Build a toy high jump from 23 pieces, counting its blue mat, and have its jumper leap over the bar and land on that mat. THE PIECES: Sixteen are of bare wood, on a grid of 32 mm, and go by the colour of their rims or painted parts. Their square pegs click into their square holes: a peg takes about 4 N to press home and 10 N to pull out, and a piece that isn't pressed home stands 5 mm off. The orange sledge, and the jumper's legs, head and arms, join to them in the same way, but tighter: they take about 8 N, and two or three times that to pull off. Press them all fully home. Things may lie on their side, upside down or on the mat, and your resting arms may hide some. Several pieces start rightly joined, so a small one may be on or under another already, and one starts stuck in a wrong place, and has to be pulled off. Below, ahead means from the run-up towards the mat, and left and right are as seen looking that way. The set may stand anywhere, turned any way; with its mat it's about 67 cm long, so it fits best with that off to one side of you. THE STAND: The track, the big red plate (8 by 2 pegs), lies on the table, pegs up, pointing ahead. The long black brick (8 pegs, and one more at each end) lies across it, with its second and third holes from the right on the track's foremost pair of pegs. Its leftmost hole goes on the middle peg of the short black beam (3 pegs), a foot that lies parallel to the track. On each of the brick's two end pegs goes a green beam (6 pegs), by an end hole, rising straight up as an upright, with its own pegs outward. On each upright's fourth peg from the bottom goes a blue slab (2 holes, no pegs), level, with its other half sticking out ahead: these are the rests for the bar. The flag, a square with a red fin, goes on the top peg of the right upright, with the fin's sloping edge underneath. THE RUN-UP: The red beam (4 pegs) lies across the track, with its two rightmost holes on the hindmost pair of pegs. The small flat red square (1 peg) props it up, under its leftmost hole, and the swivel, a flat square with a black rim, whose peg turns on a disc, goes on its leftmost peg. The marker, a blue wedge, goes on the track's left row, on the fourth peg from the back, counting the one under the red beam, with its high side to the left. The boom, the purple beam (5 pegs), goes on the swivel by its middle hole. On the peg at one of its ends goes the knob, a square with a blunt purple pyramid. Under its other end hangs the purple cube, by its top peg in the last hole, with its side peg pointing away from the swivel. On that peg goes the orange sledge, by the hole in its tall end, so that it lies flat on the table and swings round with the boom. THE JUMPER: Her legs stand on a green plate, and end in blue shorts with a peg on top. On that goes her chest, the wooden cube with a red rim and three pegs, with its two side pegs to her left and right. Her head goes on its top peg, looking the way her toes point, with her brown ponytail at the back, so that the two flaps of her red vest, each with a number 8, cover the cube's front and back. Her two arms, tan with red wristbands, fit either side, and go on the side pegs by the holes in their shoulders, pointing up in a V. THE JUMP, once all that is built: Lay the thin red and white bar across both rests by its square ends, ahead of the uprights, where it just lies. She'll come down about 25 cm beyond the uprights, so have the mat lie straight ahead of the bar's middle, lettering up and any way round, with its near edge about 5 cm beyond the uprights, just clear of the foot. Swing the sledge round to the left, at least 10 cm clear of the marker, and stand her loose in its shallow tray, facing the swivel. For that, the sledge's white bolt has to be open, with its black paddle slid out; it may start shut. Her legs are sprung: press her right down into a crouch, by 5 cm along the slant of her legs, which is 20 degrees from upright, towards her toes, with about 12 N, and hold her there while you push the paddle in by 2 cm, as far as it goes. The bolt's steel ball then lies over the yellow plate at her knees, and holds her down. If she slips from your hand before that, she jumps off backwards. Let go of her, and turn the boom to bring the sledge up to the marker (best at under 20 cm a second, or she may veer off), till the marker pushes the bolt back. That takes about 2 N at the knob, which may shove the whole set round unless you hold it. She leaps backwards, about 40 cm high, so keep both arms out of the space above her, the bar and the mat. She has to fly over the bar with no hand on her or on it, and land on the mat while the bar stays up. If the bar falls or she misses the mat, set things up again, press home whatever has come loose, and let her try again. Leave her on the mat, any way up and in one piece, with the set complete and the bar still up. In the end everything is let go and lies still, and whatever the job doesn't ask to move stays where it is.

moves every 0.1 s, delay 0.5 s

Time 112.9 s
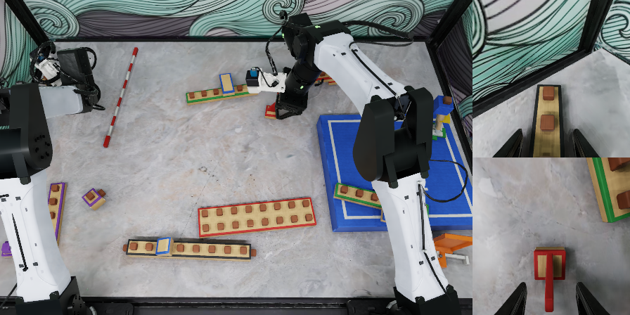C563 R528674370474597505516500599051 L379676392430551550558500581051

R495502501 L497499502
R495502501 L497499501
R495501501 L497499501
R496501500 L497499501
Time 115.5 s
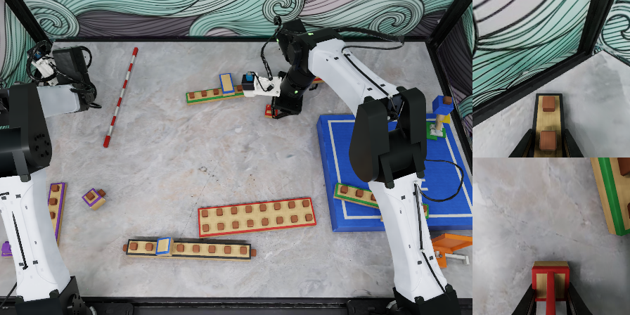C563 R525678371474596506516498599030 L377677394431551551560500580031

R500491499 L500493499
R501481499 L501483499
R501471499 L502473499
R503457495 L513464500499504499490
R505449490 L524455501500508499490
R509449480 L537452503501513499490
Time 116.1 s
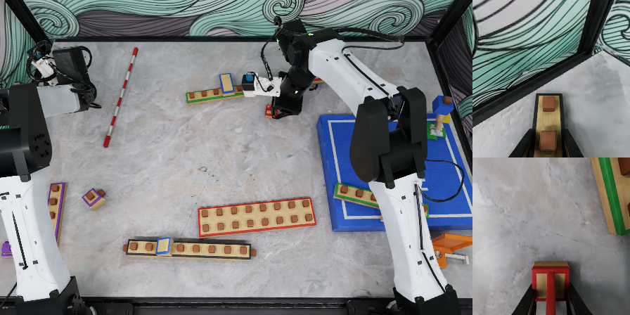C563 R526678371474596506516498599030 L377677394431551551560500580031

R510444477 L546455503502516499490
R512446475 L554463504500519499490
R517454477 L555470501499520499490
R522464478 L552472499499520499490
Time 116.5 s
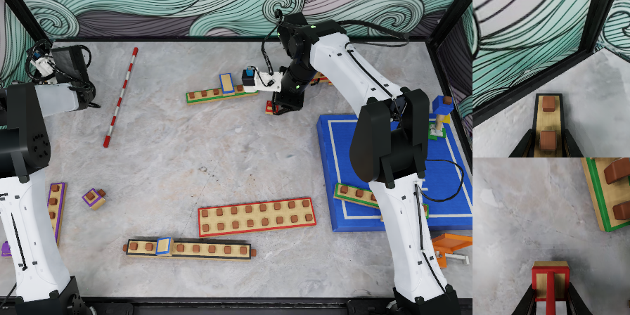C563 R526672370475597505516499599030 L377676393432553550560502580031

R527470479 L550471497500520500490
R520478486 L537472499502515500490
R524481489 L539471497502515500490
R530483490501499500490 L541471496503516500490
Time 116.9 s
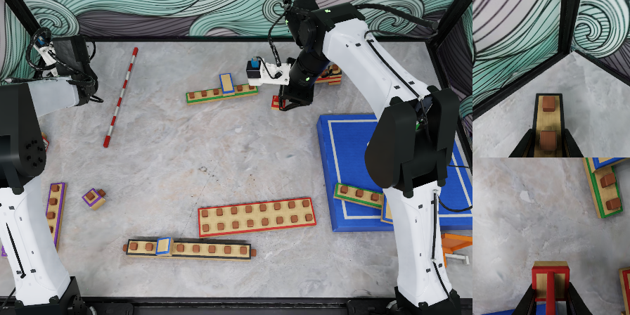C563 R528658363474596506516499599030 L389666393440554559570500571031

R538483488 L548469493503518500490
R530483493 L539470496504515500490
R530483491503498500490 L539469496504516500490
R531486488502498500490 L540470493504516500490
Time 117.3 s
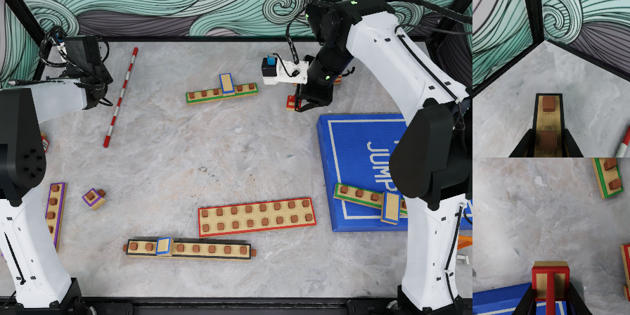C563 R536651358475597505518499598030 L402663392452557567581500558031

R536487485 L546471488504518501490
R528487492503498500490 L538472492505515501490
R530487490503498500490 L539473492505516500490
R530489485503498500490 L539475490505516500490
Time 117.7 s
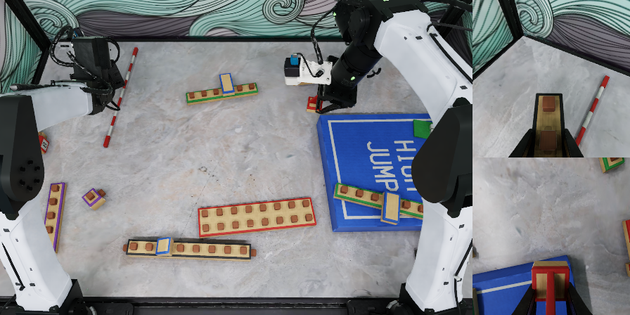C563 R547648355476597505520500598030 L413660390463559572589500546031

R535489481502498500490 L544477486505518500490
R527488488503498500490 L536477490506515500490
R528488488504498500490 L538480490507516499490
R528491482503497500490 L538485487507517499490
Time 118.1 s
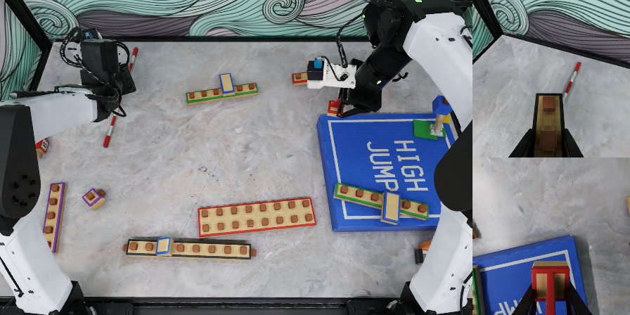C563 R557647351476597505521500598030 L424658386473560576594500533031

R532493475502497500490 L543489482506519500490
R525491484503498500490 L537485489507515500490
R524491483503498500490 L537484489508516499490
R523494479502498500490 L536485486509516499490
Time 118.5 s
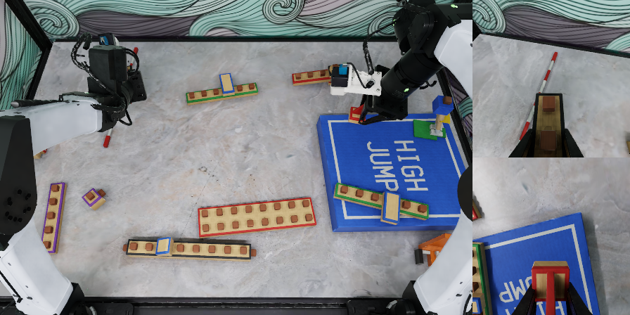C563 R568645346477597505523500597030 L434657382485561578598500520031

R527496471 L540489479508519499490
R522494479502498500490 L534486486508515499490
R521494478503498500490 L535484486509516498490
R519496474503497500490 L535484483510517498490
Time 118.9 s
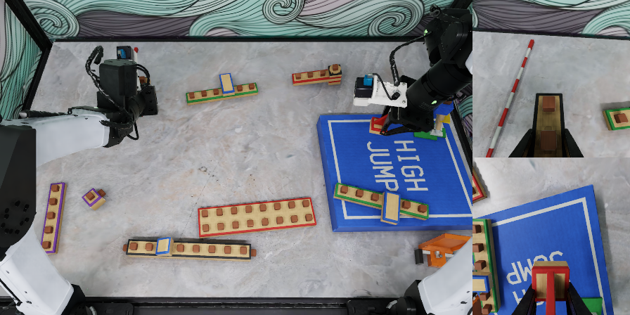C563 R577645339477597505524500597030 L443661376496562579600499505031

R522499466 L538487475510519498490
R518496476502498500490 L533485482509516498490
R515497476503498500490 L532483482509516498490
R514501472502498501490 L532482480510517497490
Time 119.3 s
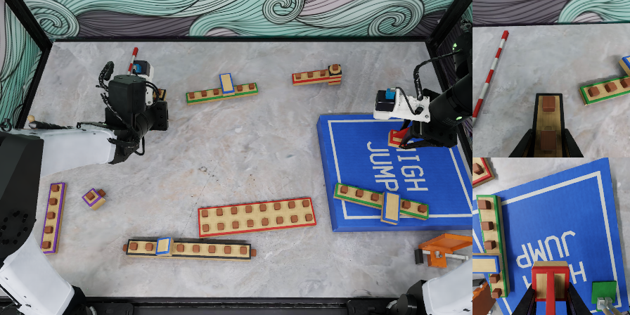C563 R585645331477597505525501597030 L452664369507562578600499492031

R515504462 L535486472510519498490
R513499474 L530485479509516498490
R508503477502497500490 L530485478510516497490
R506508476502497501490 L529484476510517497490
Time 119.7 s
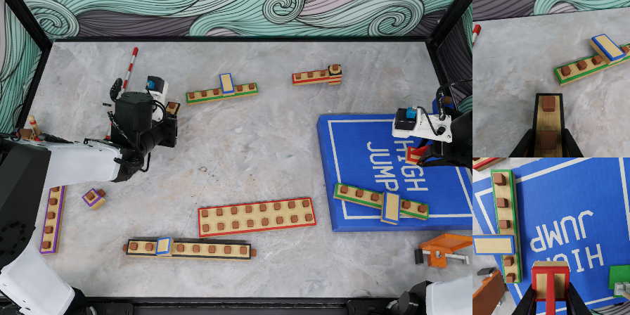C563 R591645321477597506526500597030 L460667361519561577597498478031

R507513470 L531486469510518497490
R508515477 L530490472510518497490
R505516488503497500490 L526491478510515496490
R502516494503497500490 L521492484510512496490
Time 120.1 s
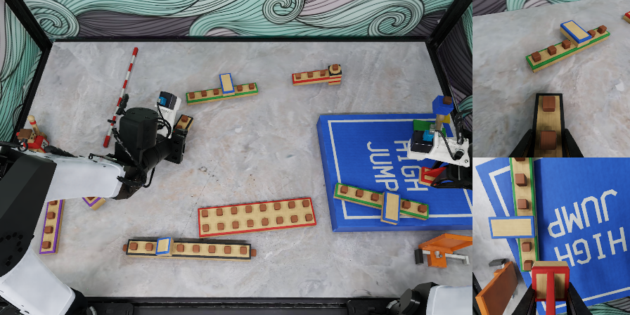C563 R596647311476597507528500596030 L467670353530560574593498464031

R502511499503497500490 L516496491508509497490
R503506503503498499490 L513500495507507498490
R503502504503498499490 L510502498506505498490
R501501503 L509501498505504498490
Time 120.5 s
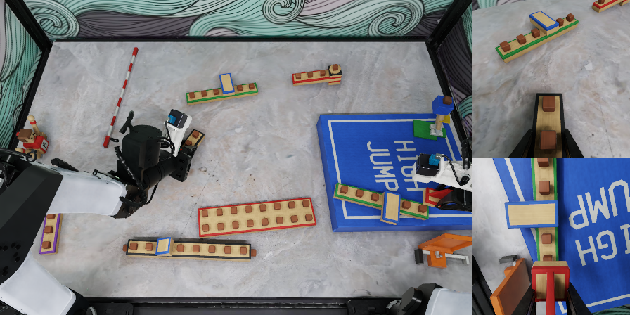C563 R598652301475597506529501596030 L473672343541558571587498451031

L508499498505504498490
L508498498505504498490
R500498501 L508499498505504498490
R500498500 L507500498504504499490
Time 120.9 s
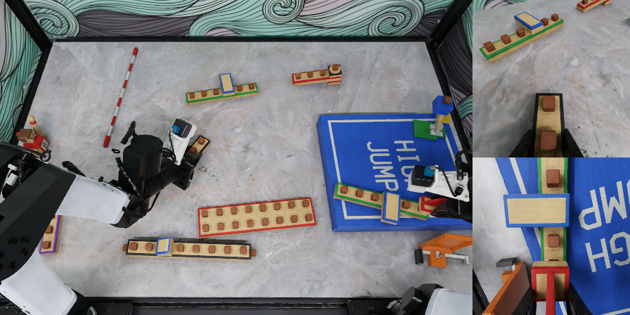C563 R598657300475597507527500596030 L476674341546555570584499446031

L507498498504504499490
L507498496503503499490
L506498496502503499490
L506498496502503499490
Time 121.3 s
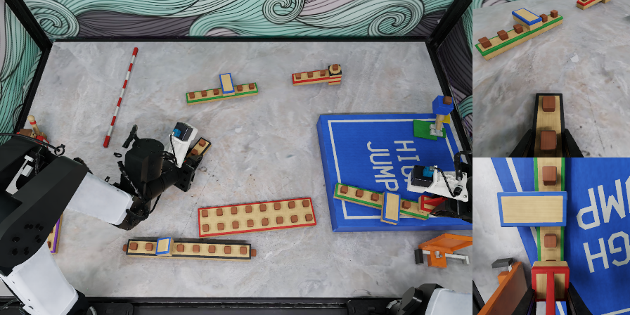C563 R598657301476597508527499596030 L476676341546554570584499446031

L506498495502503500490
R499498500 L506497495502503500490
R499498501 L505497496501503500490
R499498501 L503497498
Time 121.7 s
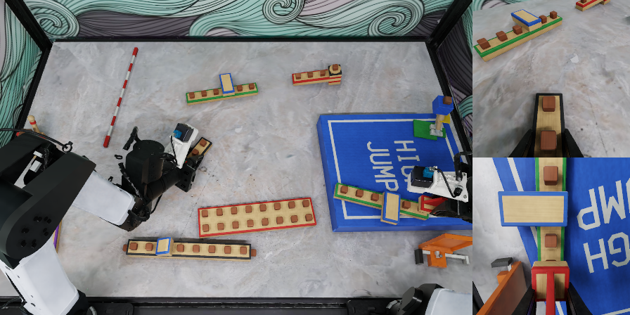C563 R598657301476597508525499597030 L476677341547552571584499445031

R500498501 L502498499
L501498500
L500498500
L500497500
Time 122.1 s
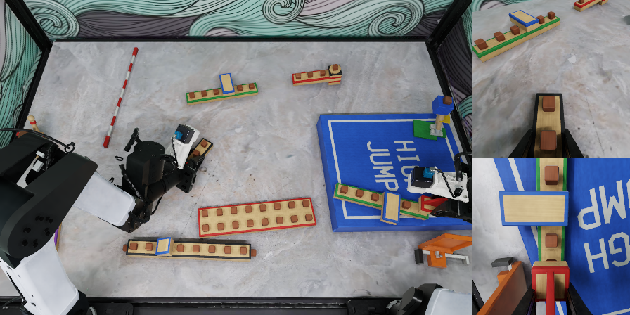C563 R598657300475597507525499597030 L477677341548552571583499444031

L500498500
L500498501
L500498501
L500498501
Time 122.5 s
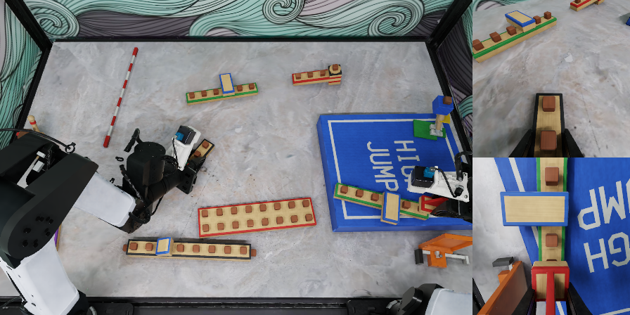C563 R598657300475597507525499597030 L478677340549552570582500443031

L500498501
L500498501
R501503500 L500498501
R501506501
R501508501500500499490
R501509501
R500511500
R500511499
R499511498
R500510498
R499510498
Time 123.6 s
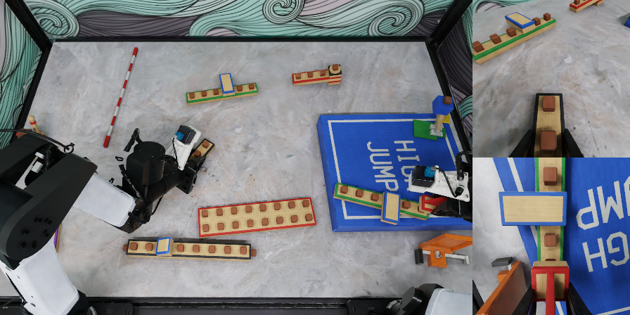C563 R599657301475597508526498597030 L478676340549552570582500443031

R499509497
R499509497
R500507498
R500505499
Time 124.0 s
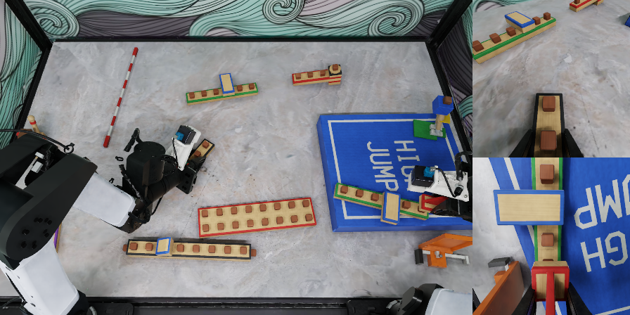C563 R599657301476597509526497597030 L478677340549552570582500443031

R501503499
R501502499
hold
hold
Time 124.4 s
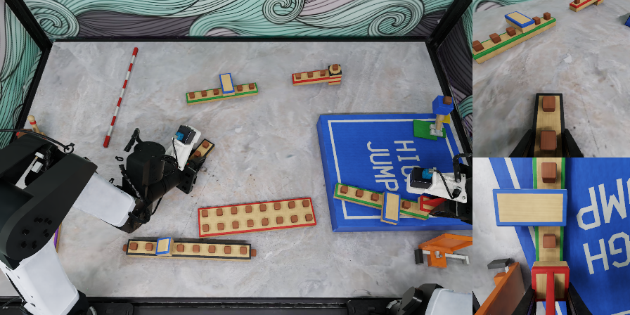C563 R599659301476597509526498597030 L478677340549552570582500443031

hold
hold
R500502499
R500503499
